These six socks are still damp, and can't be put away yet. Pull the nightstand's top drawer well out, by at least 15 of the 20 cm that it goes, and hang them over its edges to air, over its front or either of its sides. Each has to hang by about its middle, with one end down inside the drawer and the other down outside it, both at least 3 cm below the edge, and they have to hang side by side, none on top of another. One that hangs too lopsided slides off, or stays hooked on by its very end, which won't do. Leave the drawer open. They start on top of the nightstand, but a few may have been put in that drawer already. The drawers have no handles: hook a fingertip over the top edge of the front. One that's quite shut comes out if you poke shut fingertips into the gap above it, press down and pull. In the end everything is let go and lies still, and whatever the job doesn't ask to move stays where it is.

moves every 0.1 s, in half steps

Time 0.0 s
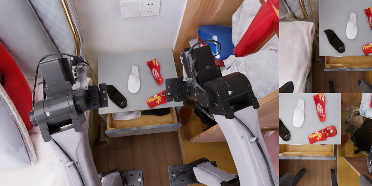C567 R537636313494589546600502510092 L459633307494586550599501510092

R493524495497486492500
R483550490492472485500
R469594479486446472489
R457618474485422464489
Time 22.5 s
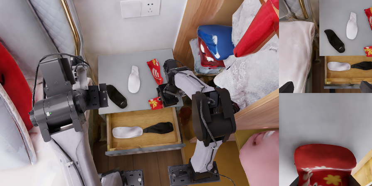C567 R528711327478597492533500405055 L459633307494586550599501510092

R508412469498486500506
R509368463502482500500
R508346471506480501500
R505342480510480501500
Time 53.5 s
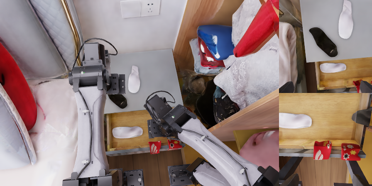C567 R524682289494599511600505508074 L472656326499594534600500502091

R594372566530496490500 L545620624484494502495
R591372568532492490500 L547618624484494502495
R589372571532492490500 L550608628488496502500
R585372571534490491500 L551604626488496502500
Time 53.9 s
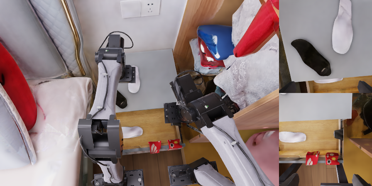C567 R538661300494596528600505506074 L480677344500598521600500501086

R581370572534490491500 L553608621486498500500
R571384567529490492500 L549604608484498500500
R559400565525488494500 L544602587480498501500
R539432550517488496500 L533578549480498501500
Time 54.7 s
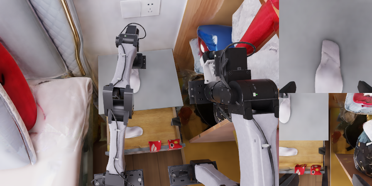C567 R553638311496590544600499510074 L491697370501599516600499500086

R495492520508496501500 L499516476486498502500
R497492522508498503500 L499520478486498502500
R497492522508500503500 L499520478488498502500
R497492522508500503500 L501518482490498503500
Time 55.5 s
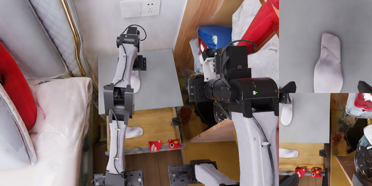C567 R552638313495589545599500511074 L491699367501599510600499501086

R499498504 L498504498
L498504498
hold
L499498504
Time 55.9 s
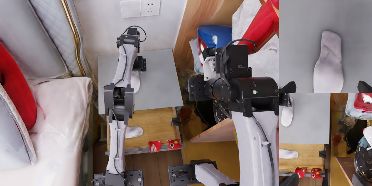C567 R552637314495588546599500511074 L491700366500600509600499502086

L499496506
L499496506
L499496506
L499496504
L499496504
L499496504
L499496504
L499496504
L500496502
L500496502
L502508502498502500500
L502520500496500499500
L504540503492500501500
L506560503490502501500
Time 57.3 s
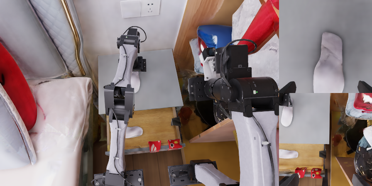C567 R552637314495588546599500511074 L491702367500600508600500502086

L504562501490502501500
L503552494490500501500
L502534498
L502528502
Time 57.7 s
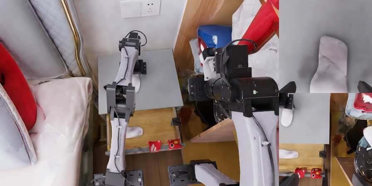C567 R552637314495588546599500511074 L491709366500600503600500501086

L502524502500500500495
L502524498498500500495
L502520498498500500491
L502512500500500500491
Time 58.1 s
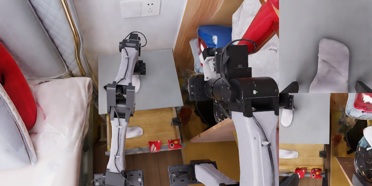C567 R552637314495588546599500511074 L491711366500600504600500501077

L502512498498500500491
L500510498498500500491
L502506500500500500491
L502506500500500500491
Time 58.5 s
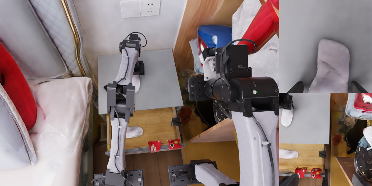C567 R552637314495588546599500511074 L492711366500600504600500501064

L500506498498500500491
L498506498498500500491
L496506497498500500491
L496506499498500500491
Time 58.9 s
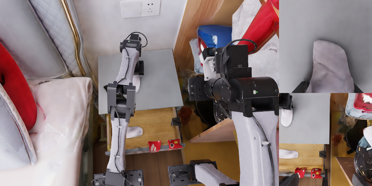C567 R552637314495588546599500511074 L492711366500600504600500501056

L496506497498500500495
L498504498498500500495
L500504500500500500495
L500504500500500500506
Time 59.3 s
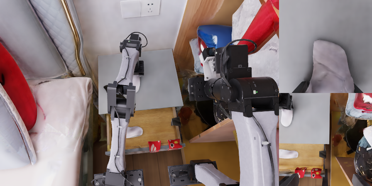C567 R552637314495588546599500511074 L492711366500600504600500501055

L500504500
L500504498
L500504498
L499482492
L498458488502500500500
L497416481506500499500
L496372473510498499500
L492342456514498498500
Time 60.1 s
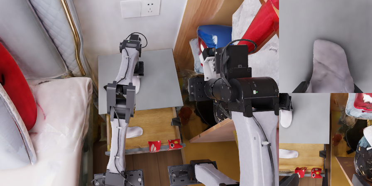C567 R552637314495589546599500511074 L492709364500600502600500501055

L490316446519498497500
L484332415516496498500
L479362396516496498500
L471410365510494497500
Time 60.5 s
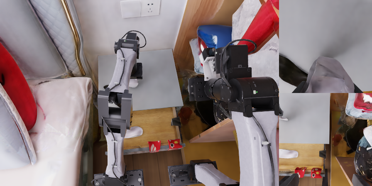C567 R552637314495589546599500511074 L490692351499600503600500501055

L468438358510494497500
L464452357514492498500
L466454360517492496500
L467458362519492497500
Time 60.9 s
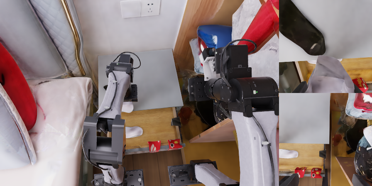C567 R552637314495589546599500511074 L484690319499600498600501504055

L468460360517494496500
L468468356514494498500
L469472350510494497500
L470480346508496499500
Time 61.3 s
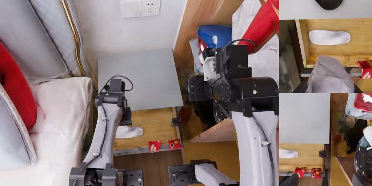C567 R552637314495589546599500511074 L478689294499600501600501510055

L468484340504498499500
L473498353
L476510369496502499500
L486530415494506499500
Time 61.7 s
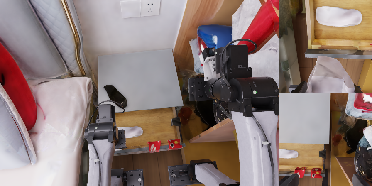C567 R552637314495589546599500511074 L473690274499600502599501514055

L491544448496508499500
L496556485498508500500
L496562514506506501500
L495562534512506502500
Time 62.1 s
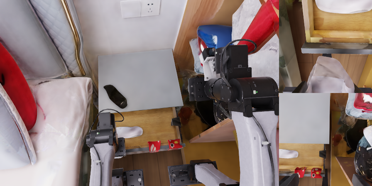C567 R552637314495589546599500511074 L473699268500600495599501513055

L494564542514504500500
L493558546518504501500
L493552549520504501500
L493542546518504501500
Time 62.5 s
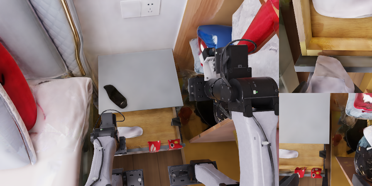C567 R552637314495589546599500511074 L473712271500600493599501513055

L496536544518504501500
L497518536516504500500
L498504528516504500500
L499494522514504500500
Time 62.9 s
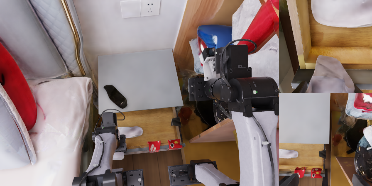C567 R552637314495589546599500511074 L472716274500600496599501512055

L498494514510504499500
L499494510508504499500
L499492508508504499500
L499492506508504501500
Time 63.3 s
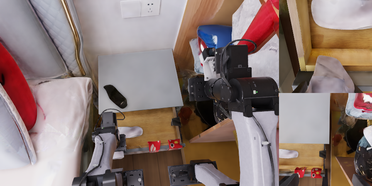C567 R552637314495589546599500511074 L472716275499600498599501511055

L499492506506502501500
L499494506
hold
hold
hold
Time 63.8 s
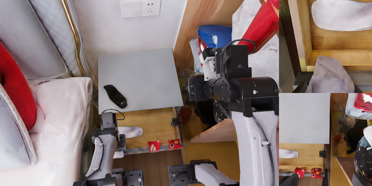C567 R552637314495589546599500511074 L472715276499600500599501511055

L500498502502500500520
L500498502502500500520
L500498502502500500513
hold
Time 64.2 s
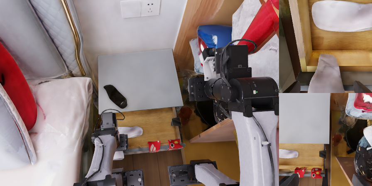C567 R552637314495589546599500511074 L472715276499600500599501511074

hold
hold
L500480500
L500460500
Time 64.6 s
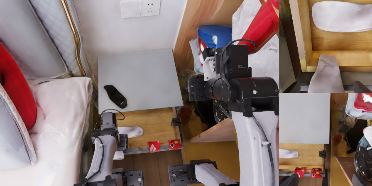C567 R552637314495589546599500511074 L472715276499600501599501511074

L504426501498506500500
L504398501496510499500
L514406504492534499500
L520426501488556500500
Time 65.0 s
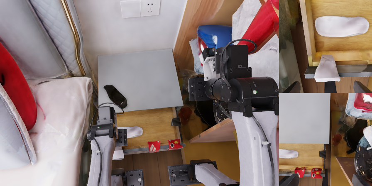C567 R552637314495589546599500511074 L472700281498600508600501503074

L534464505484590502500
L538486518483614504500
L540500532485632504505
L540504544490640503505
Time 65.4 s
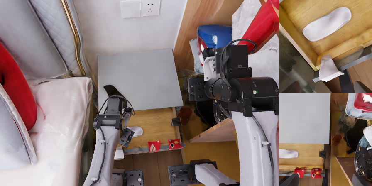C567 R552637314495589546599500511074 L478698285499600502587501450077

L539506552494642501500
L540510558498642502500
L536530556500628500500
L531550553502612500500
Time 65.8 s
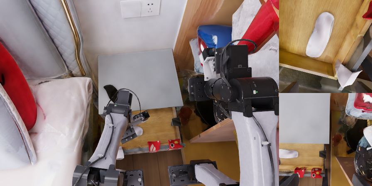C567 R552637314495589546599500511074 L484701292500600499538499408079

L522586542502584500500
L517612535504562499500
L509630520502540500500
L508630515502524500500
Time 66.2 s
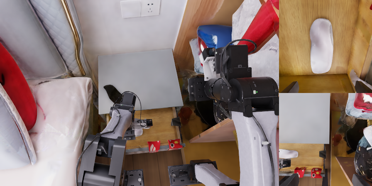C567 R552637314495589546599500511074 L486715294499600497511497401079

L507600519506514499500
L509572521508508499500
L508540517508504499500
L507524509
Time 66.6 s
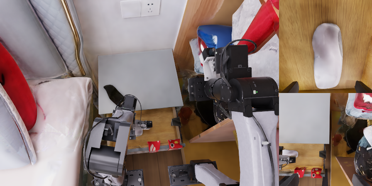C567 R552637314495589546599500511074 L486727297500600501506501400079

L503518496
L502518488
L500518484494502501500
L500514484494502501500
